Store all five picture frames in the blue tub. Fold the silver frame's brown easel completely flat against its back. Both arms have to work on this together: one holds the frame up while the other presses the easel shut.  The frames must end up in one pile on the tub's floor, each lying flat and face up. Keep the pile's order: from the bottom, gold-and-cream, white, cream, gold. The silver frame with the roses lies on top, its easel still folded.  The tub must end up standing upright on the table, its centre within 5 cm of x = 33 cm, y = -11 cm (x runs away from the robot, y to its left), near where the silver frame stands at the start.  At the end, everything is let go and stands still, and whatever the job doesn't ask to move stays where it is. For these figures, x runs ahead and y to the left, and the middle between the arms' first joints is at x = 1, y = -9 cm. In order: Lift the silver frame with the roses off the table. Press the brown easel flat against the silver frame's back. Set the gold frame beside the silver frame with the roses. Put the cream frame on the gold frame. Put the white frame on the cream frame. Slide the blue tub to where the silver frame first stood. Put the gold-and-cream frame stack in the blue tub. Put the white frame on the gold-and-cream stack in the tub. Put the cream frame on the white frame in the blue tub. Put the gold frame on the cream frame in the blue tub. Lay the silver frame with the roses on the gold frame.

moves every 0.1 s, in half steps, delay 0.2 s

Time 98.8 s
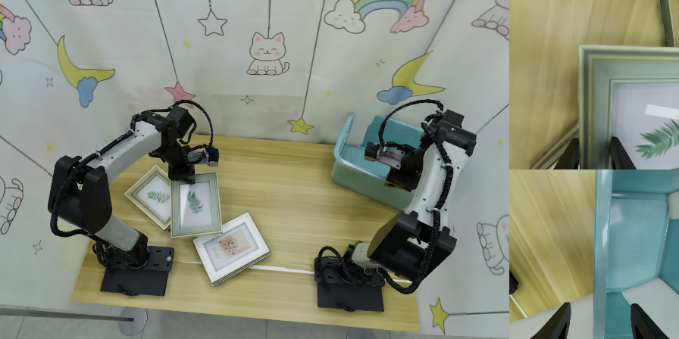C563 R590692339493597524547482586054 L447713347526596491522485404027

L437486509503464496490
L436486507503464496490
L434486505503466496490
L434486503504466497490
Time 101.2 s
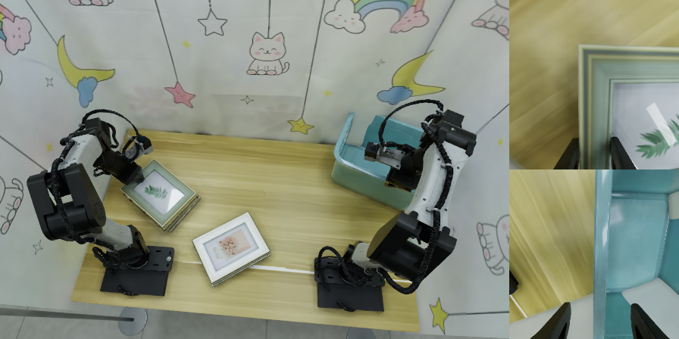C563 R590692339493597524547482586054 L407723351525596512580486441027

L500506498
L498504498
L498504498
L497504496
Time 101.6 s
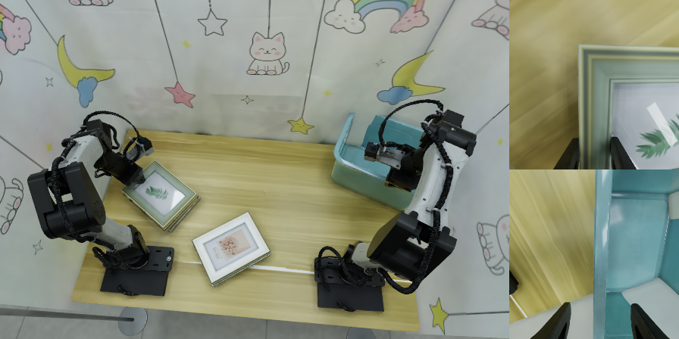C563 R590692339493597524547482586054 L407724351526596512579486441027

L497504496
L497504496
L497504496
L497504496
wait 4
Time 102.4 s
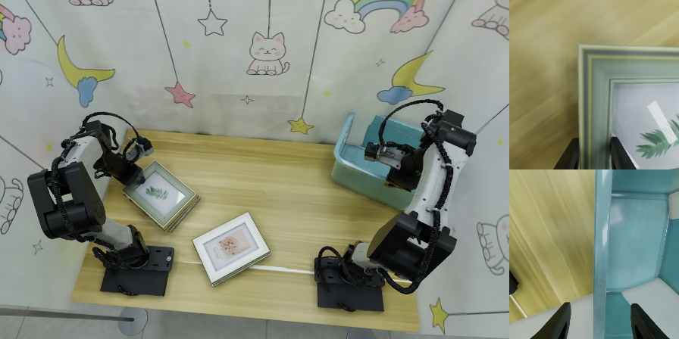C563 R590692339493597524547482586054 L407725351527595513579485441027

hold
L498498498498500502514
L497496496498500502512
L497492496498500502510
L500488500
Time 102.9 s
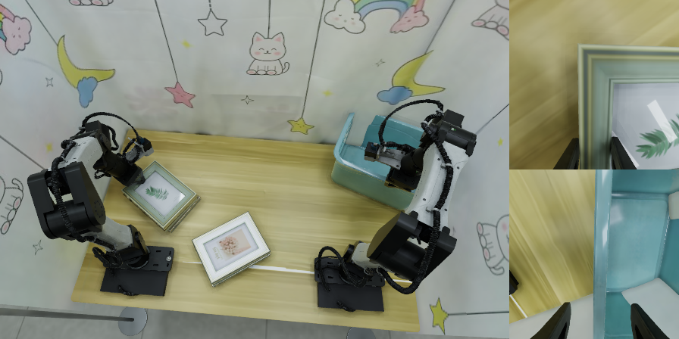C563 R590692339493597524547482586054 L407725351527595513579486440033

L504450497
L507414495
L531412488500516498500
L552426479502532498500
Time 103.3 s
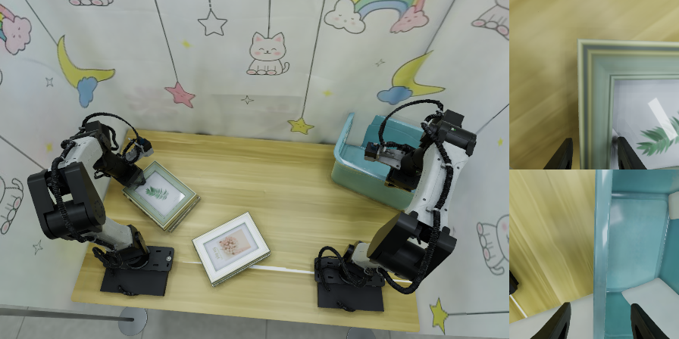C563 R590692339493597524547482586054 L406722351526596512579486440038

L577458459495544495500
L584474450491550495500
L582478453494550497500
L582480449494550497500
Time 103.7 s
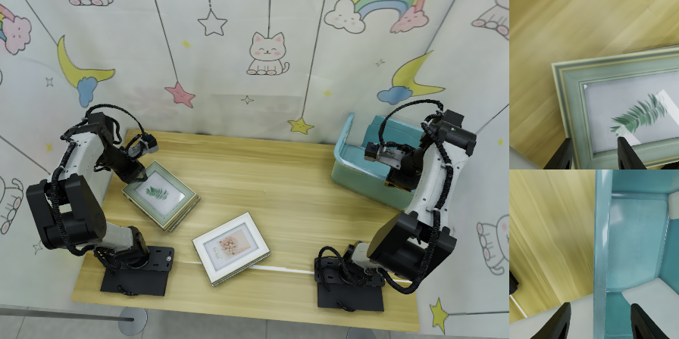C563 R590692339493597524547482586054 L414715349527596509566489425038

L580484447494550497500
L578484447494550497500
L576484447492548497504
L576484447492548497500
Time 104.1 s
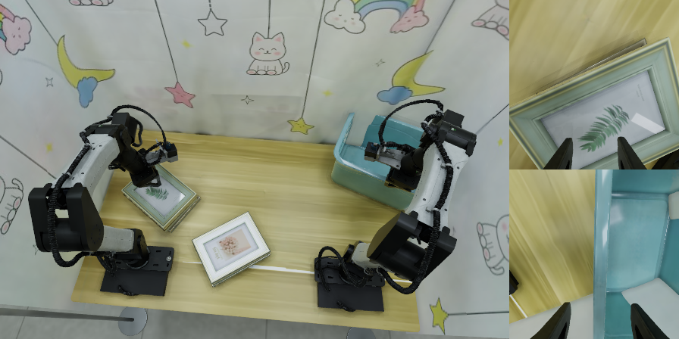C563 R590692339493597524547482586054 L424714345528596502545489411038

L576484447494548499500
L574482450494548499500
L574480452494548499500
L573478456494548499500
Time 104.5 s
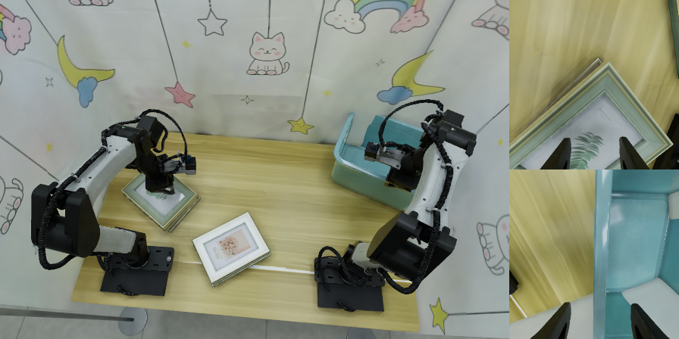C563 R590692339493597524547482586054 L437713339527596492514488402041

L573478460494548499500
L574478464494546499500
L574480462494546501500
L573480460494546501500
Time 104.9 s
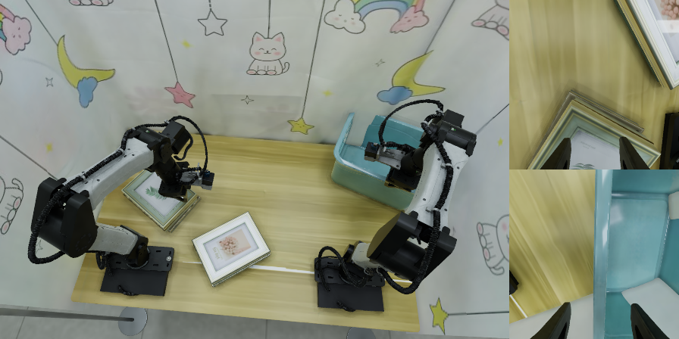C563 R590692339493597524547482586054 L448713333524596485486488402041

L573480460494548501505
L571480460494548501505
L571480460494548503500
L571482460494548503500
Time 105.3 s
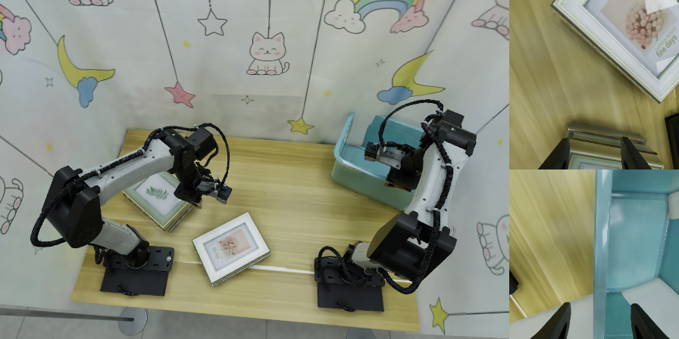C563 R590692339493597524547482586054 L460712329519596479459488409046

L569482458494550503500
L567484459495550505500
L563484459493550505500
L559486460493550505500
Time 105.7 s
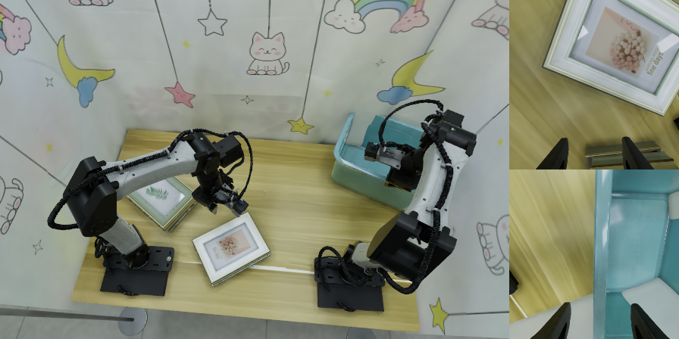C563 R590692339493597524547482586054 L473711325513596476436489424046

L555492460493546507500
L553496459493544507500
L534496467493530507500
L528502470493516507500
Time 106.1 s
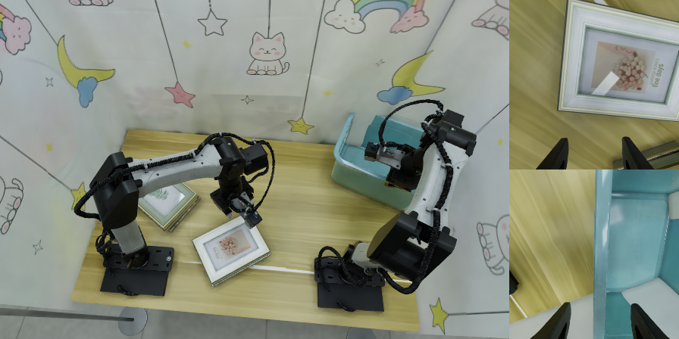C563 R590692339493597524547482586054 L485711321507596473419490443046

L523506473495506509500
L527510474495502507500
L529510472495500507500
L527508478495496505500
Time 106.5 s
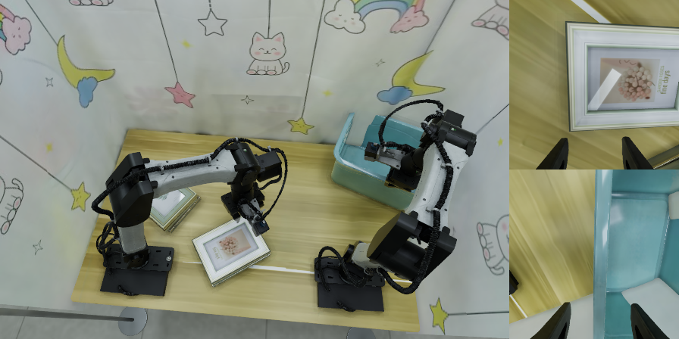C563 R590692339493597524547482586054 L489713319503596472414488450046

L528504484496492503500
L528502486496492501500
L531502488496492501500
L533504488496492501500
